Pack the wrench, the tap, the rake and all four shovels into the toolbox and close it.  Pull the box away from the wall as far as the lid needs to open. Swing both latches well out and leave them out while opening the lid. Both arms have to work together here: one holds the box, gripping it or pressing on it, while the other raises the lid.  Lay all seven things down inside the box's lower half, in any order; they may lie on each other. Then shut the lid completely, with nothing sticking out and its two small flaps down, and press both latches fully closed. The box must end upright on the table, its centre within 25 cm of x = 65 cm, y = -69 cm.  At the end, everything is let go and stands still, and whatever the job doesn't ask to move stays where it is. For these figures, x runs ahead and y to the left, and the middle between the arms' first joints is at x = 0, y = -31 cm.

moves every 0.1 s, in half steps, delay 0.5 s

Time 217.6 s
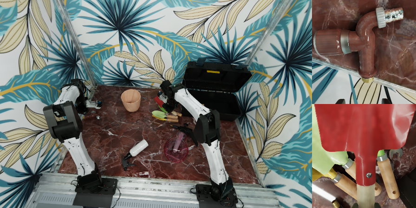C549 R534680390507597524574479564016 L393682385480597511523516404038

R502504502
R504516498
R504518498
R502516500
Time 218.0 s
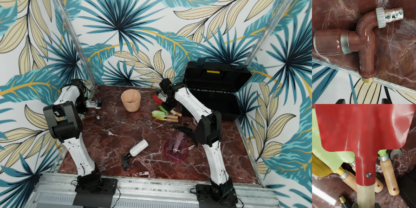C549 R531672389502596529573479564016 L393682385480597511523516404038

R502516500
R502514500
R502514500
R502514500
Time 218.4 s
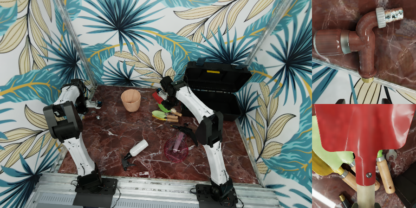C549 R531671389502596530574479564016 L393682385480597511523516404038

R502512500
R502510502
R500510502
R500510502
R500506502
hold
R529498510500496502490
R557496518502494504490
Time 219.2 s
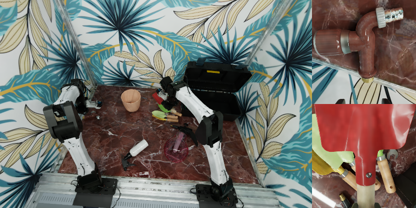C549 R531671389502596529573479564016 L393682385480597511523516404038

R580492525502490504490
R566468528508492507490
R558442534515490511490
R554436533517486513490
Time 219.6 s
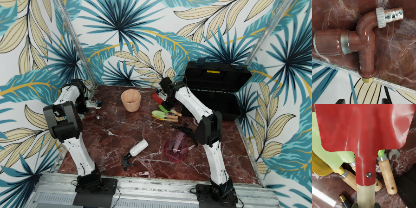C549 R531673389503596528573479565016 L393682385480597511523516404038

R560446528515484513490
R547454521513486509490
R558458526513488509490
R558458528513486509490
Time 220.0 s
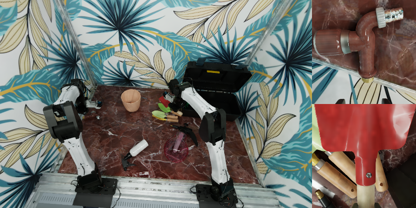C549 R545679392504597523573482566016 L393682385480597511523516404038

R566458528513482509490
R549458521512486507490
R566458524514488503490
R588460529516490499490
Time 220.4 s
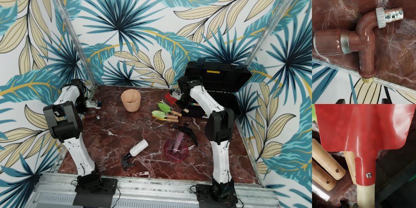C549 R556678396501597524571483568016 L393682385480597511523516404038

R612460535518492497490
R590462526516494497490
R566462526518488499490
R552462529520482501490
